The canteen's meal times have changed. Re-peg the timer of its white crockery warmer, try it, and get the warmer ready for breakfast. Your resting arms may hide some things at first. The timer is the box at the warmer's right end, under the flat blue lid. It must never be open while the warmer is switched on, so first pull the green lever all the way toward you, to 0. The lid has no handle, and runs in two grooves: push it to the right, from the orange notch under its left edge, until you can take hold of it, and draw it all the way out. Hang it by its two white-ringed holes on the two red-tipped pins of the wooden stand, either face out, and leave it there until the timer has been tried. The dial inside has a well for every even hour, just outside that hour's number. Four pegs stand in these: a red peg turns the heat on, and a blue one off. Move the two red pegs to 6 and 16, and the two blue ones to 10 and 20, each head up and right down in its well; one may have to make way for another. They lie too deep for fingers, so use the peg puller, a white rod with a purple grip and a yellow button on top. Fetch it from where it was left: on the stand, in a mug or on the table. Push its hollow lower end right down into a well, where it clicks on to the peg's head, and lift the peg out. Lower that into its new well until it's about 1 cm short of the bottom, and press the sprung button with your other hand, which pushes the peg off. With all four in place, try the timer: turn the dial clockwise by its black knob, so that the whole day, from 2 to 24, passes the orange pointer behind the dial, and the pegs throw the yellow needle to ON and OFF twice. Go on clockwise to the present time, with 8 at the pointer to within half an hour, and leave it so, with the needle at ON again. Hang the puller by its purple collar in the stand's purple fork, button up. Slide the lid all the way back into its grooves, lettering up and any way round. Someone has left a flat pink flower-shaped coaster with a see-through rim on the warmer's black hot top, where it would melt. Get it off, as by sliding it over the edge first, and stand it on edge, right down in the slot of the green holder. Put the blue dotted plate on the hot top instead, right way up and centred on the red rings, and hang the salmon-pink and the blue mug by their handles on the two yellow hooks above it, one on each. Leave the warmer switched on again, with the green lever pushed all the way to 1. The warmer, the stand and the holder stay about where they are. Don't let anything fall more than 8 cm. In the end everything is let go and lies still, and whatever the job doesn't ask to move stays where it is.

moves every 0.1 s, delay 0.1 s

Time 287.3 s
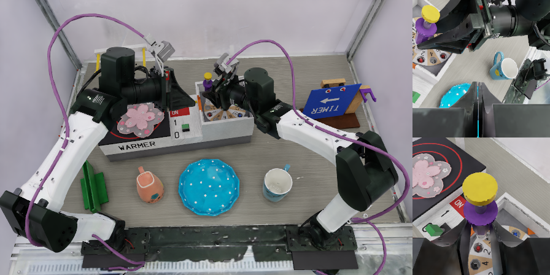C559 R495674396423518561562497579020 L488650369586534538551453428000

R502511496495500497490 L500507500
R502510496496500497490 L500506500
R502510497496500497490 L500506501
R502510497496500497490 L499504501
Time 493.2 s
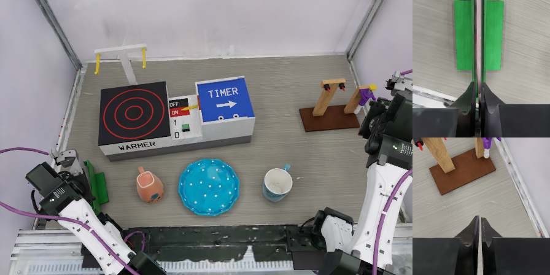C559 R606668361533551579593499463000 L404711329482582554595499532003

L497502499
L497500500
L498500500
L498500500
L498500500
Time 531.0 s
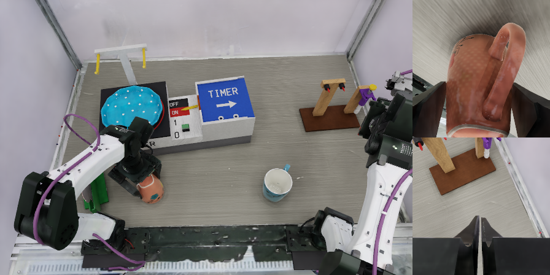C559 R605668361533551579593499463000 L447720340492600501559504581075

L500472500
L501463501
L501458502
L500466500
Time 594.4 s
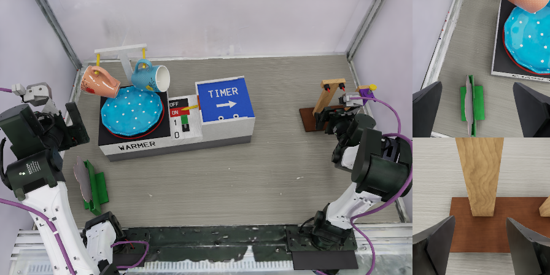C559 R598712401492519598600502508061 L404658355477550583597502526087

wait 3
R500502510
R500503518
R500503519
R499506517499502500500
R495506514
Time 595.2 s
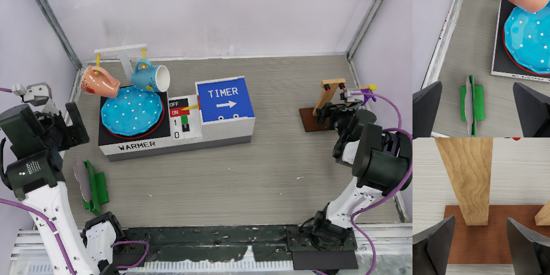C559 R600711406493519598600501507061 L404658355477550583597502526087

R495505514
R496504513
R497503509
R497504508
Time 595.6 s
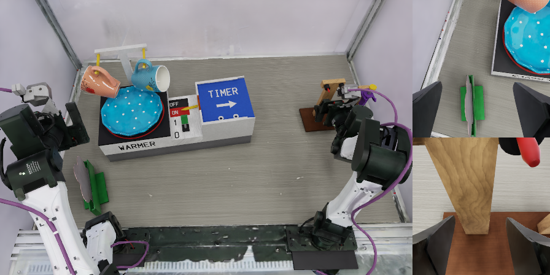C559 R600712410493519598600501507061 L404658355477550583597502526087

R496505508
R495504510
R495504510
R495503507
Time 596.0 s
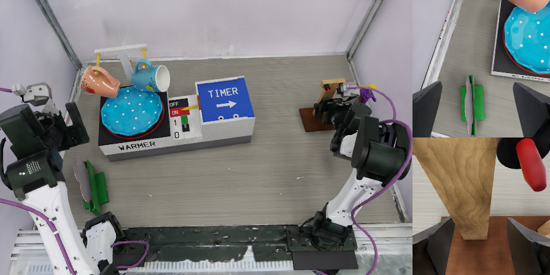C559 R600713412493519598600500507061 L404658355477550583597502526087

R495504504
R496503502
R495503501
R495503501
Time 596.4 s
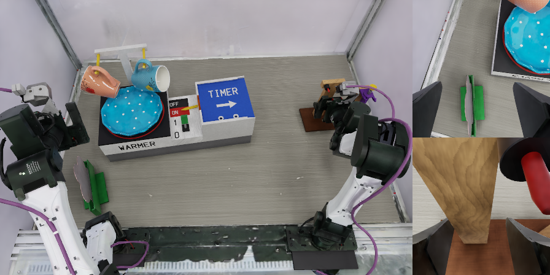C559 R600713413493519598600500507061 L404658355477550583597502526087

R495503501
R496503501
R498503500
hold
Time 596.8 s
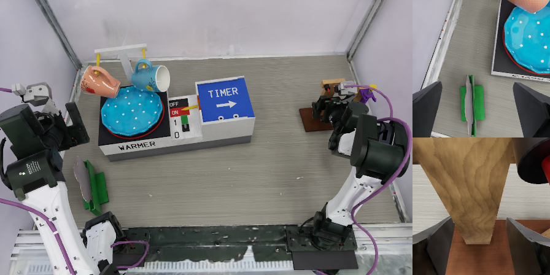C559 R598714413493520598600500507061 L404658355477550583597502526087

hold
hold
R500499500500500500460
R500499500500500500460
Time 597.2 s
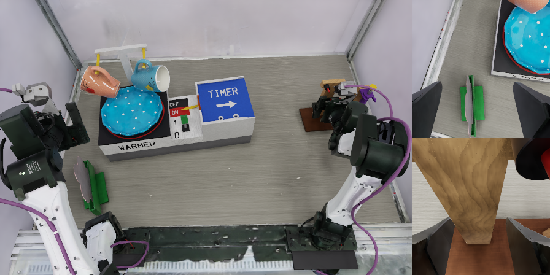C559 R599714413494520598600501506051 L404658355477550583597502526087

R500499500500500500460
R504499500500502500464
R503499500500501500464
R503500500500501500464
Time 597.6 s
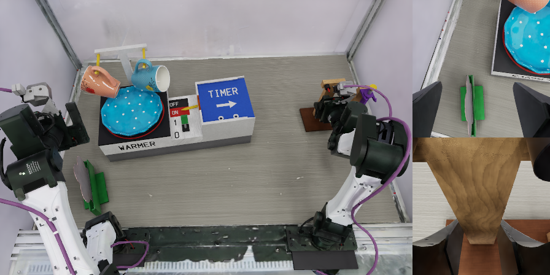C559 R597714413492520598600502507036 L404658355477550583597502526087

R502500500
R502499500
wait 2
R501499499
R501499498500499500490
R501499498
R501499497500497500490
R501499496500497500490
R502500496500496500490
R502499495500496500490
R502499495500495500490
R502499494500495500490
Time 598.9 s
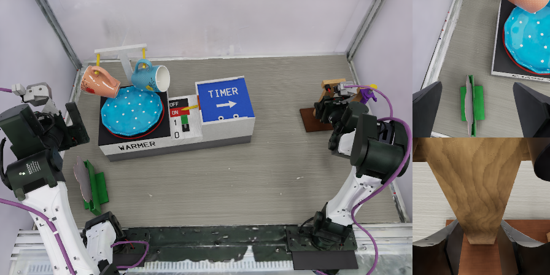C559 R598714413491520598600502509036 L404658355477550583597502526087

R502499494500495500490
R502499494500495500490
R501499494500496500490
R501499494500496500490
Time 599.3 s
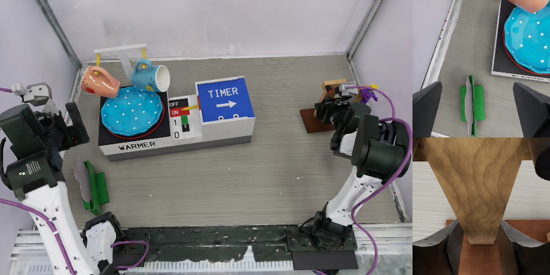C559 R598714412488520597599501512036 L404658355477550583597502526087

R501499494500496500490
R501499493500495500490
R502499493500495500490
R501499493500495501490
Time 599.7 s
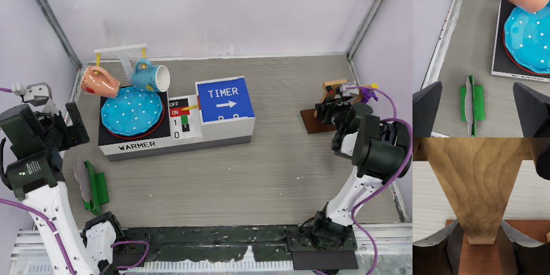C559 R598714412485520597599501515036 L404658355477550583597502526087

R501499493500495501490
R501499493500495501490
R501499493500495501490
R501499493500495501490
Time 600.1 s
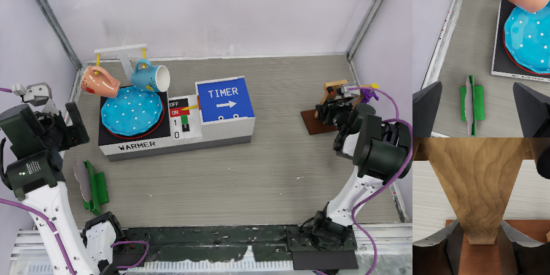C559 R598714411482519597598501518036 L404658355477550583597502526087

R501498493500496501490
R501498493499496501490
R501498493499496501490
R501498493499495501490
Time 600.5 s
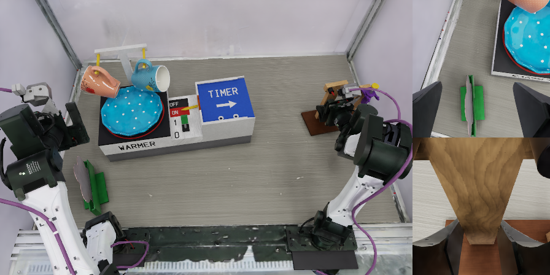C559 R599714410480519596598501520036 L404658355477550583597502526087

R501498493499495501490
R501498492499495501490
R501498493499495501490
R501498493499495501490
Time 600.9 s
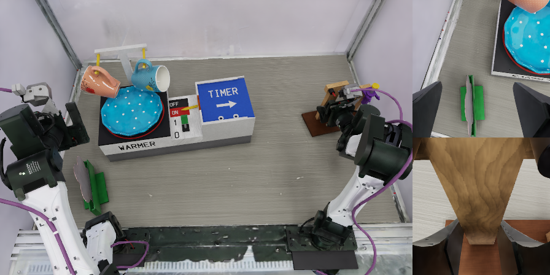C559 R599714409477519595597501523036 L404658355477550583597502526087

R501498493499495501490
R501498494499496501490
R501498494499497502490
R500498495
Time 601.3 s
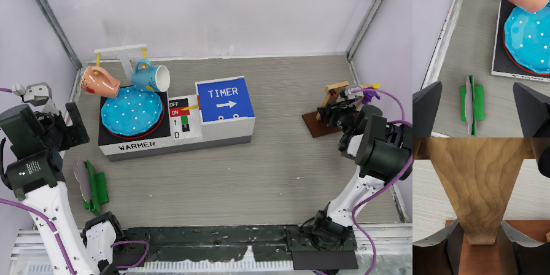C559 R599714409475519595597501526036 L404658355477550583597502526087

R500498495
R500498495
R500498495
R500498496
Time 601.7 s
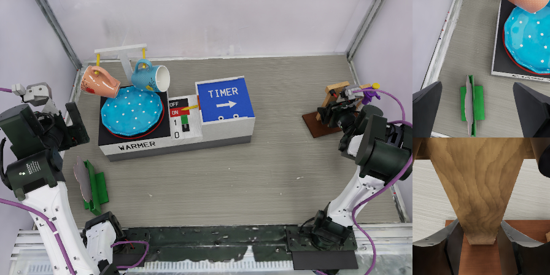C559 R599714408474519595596500527036 L404658355477550583597502526087

R500498497
R500498498
R500498499
R500498500
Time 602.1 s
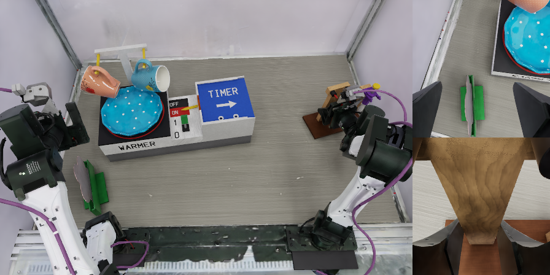C559 R599714408472520594596500528036 L404658355477550583597502526087

R499498500
R499498500
R499498500
hold
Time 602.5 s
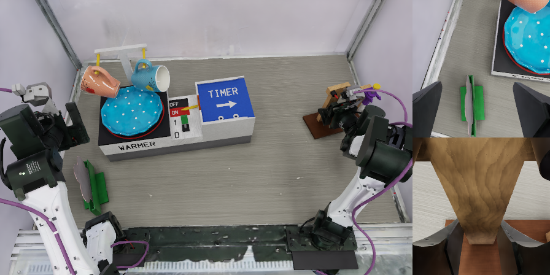C559 R599714407473520594596501528036 L404658355477550583597502526087

hold
hold
hold
hold
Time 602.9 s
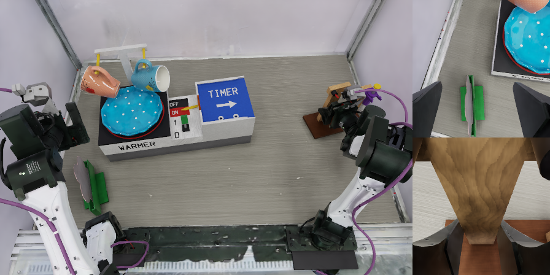C559 R599713407473520594596502527036 L404658355477550583597502526087

hold
R499500500500500500526
R499500501501500500526
R499500500501500500525
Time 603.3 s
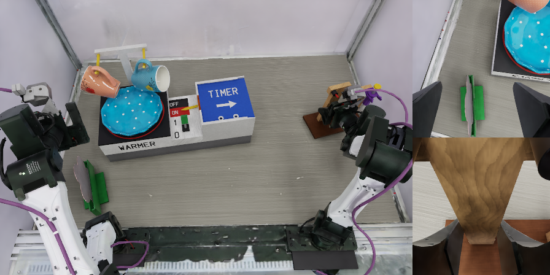C559 R599713407473520594596507526058 L404658355477550583597502526087

R501501501502499495500
R501503501502498493500
R501503501502498492500
R501503501502498493500
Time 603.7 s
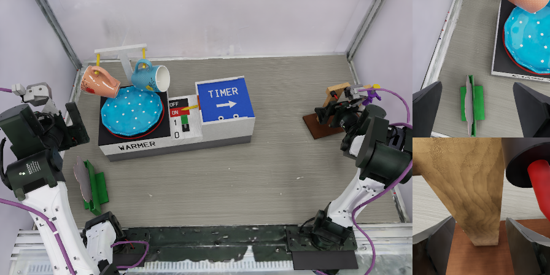C559 R599712407473519595596508525060 L404658355477550583597502526087

R501503501501499494500
R500504500501499495500
R502503493
R504502486
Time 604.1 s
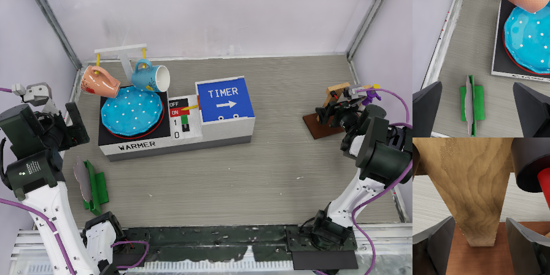C559 R600712408474518595596502527060 L404658355477550583597502526087

R505501478
R504499472
R502490468
R501485465499497502500
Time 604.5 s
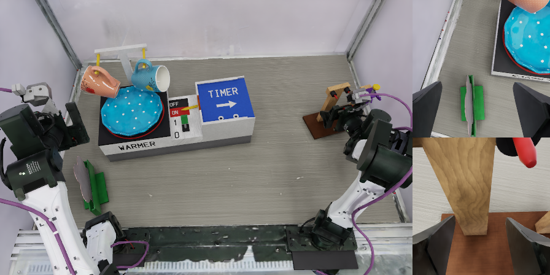C559 R604710402477518596597499524060 L404658355477550583597502526087

R500484462497497503500
R499486462496496504500
R496491463494496506500
R494496464493495507500
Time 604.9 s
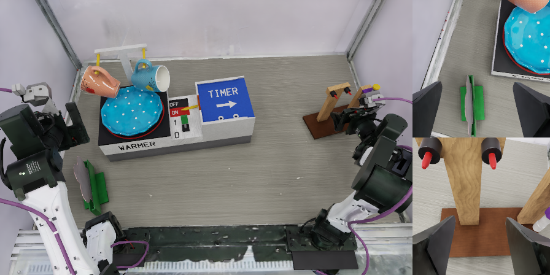C559 R608700394478514597597494523060 L404658355477550583597502526087

R491506472492496508500
R488513480492496508500
R486519488492496508500
R487520490492496508500
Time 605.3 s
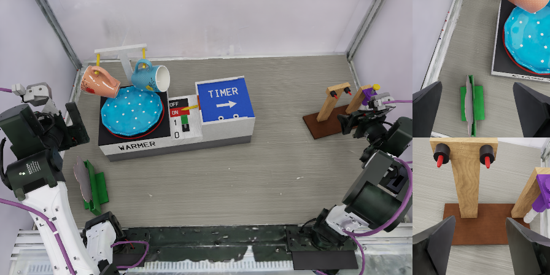C559 R609697389477515596597495524060 L404658355477550583597502526087

R489517492493497507500
R490515492494497507500
R491513494495498506500
R493509495497499504500
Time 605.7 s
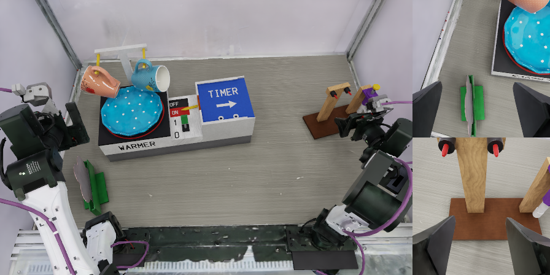C559 R606700387474518595596500526060 L404658355477550583597502526087

R497504498498499503500
hold
R501498501
R501497502
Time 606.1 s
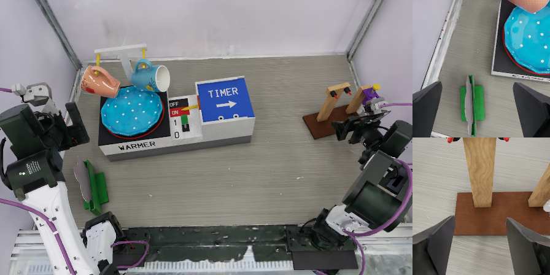C559 R605702386473519594596503527060 L404658355477550583597502526087

R502496502
R502497502
R502497502
R502497502
R502497502
R502497502
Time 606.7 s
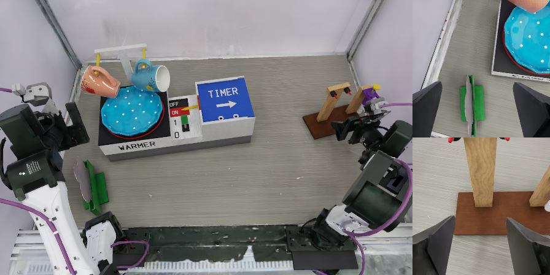C559 R605702386473519594596503527060 L404658355477550583597502526087

R502497502
R502497502
R502497502
R502497502
R502498501
hold
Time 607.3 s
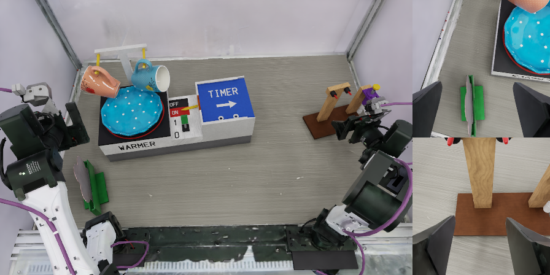C559 R605701386473519594596503527060 L404658355477550583597502526087

hold
hold
hold
hold
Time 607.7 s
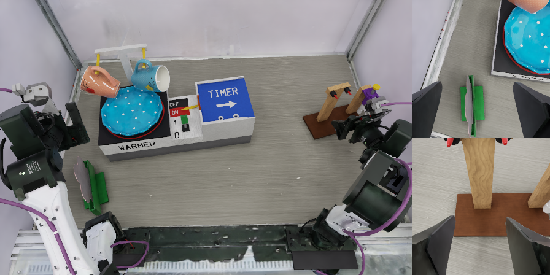C559 R605701386473519594596503527060 L404658355477550583597502526087

hold
hold
hold
hold
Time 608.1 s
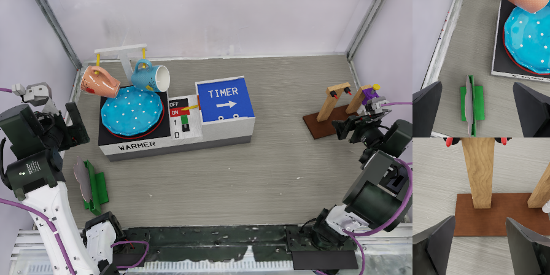C559 R606701386473519594596503527060 L404658355477550583597502526087

done
